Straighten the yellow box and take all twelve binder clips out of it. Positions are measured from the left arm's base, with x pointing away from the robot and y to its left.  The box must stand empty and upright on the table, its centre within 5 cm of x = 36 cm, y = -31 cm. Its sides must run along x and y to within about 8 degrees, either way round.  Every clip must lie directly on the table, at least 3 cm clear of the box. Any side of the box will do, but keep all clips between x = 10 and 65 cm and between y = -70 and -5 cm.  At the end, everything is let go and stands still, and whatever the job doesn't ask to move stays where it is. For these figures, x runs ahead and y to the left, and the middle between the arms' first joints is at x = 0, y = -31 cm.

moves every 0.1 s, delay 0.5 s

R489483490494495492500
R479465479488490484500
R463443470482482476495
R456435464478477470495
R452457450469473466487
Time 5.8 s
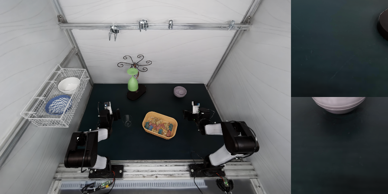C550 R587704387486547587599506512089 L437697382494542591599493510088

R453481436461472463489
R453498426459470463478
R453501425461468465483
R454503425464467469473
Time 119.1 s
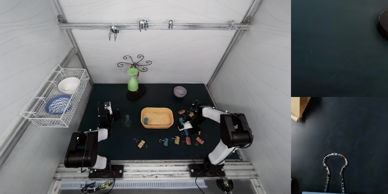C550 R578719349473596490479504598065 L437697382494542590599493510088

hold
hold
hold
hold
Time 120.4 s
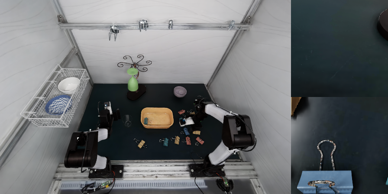C550 R578711353470595494480500598065 L437697382494542590599493510088

R414505529500516501494
R414503532502516502492
R416503532502515502494
R432503527502513501494
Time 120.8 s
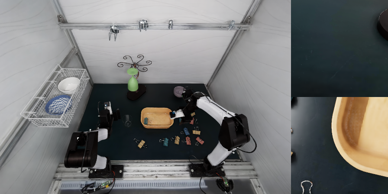C550 R555695358469595494477498597056 L437697382494542590599493510088

R446503521502512500500
R472501513502510499500
R488499508502508498500
R498498505502505497500
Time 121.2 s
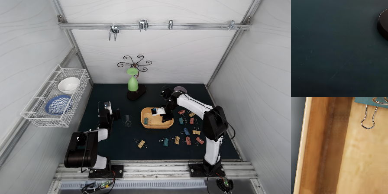C550 R530698364468594493483502599047 L437697382494542590599493510088

R499498505502504498500
R499498506503503498500
R499499505502503498500
R499499505502502499500
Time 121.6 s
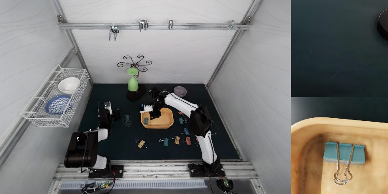C550 R510700370465593495491501600042 L437697382494542590599493510088

R499500503
hold
hold
hold
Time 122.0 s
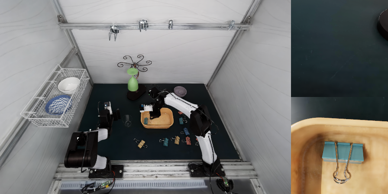C550 R510700370466594497495502600042 L437697382494542590599493510088

hold
R491514500499503500500
R485527500497508500500
R484536499497507500500
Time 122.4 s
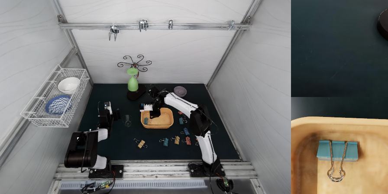C550 R510700372467594498497501600042 L437697382494542590599493510088

R487539498497506500500
R494529499499504500500
R497518501500503501500
R498508502
R499505501
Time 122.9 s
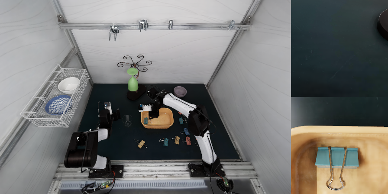C550 R507703371467594498500502600042 L437697382494542590599493510088

R500504499500501500495
R501505498500500500495
R501504498500500500495
R502503498500500499495
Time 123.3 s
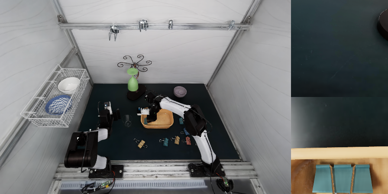C550 R505712370468595497503504600042 L437697382494542590599493510088

R502502499500500499495
R501501499500500500495
R501501498499500500495
R501501498499500500495
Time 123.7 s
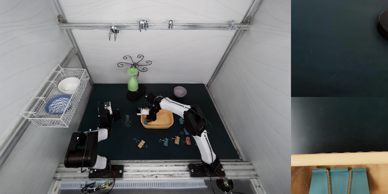C550 R504713371467594498504503600037 L437697382494542590599493510088

R501500499500500500495
R501500499500500500495
R500499500500500500495
R499497501500500501495
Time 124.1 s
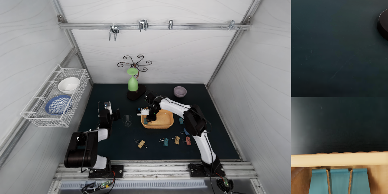C550 R505714371467594498504503600030 L437697382494542590599493510088

R499497501500500501495
R499497501501500501495
R499497501500500501495
R499497501500500501495
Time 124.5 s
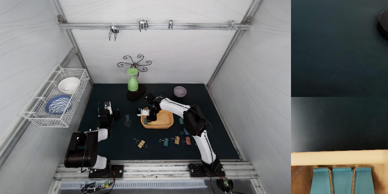C550 R505714370468595498504504600024 L437697382494542590599493510088

R499497501500500501495
R499497501500500501495
R501483499500500501485
R503469497
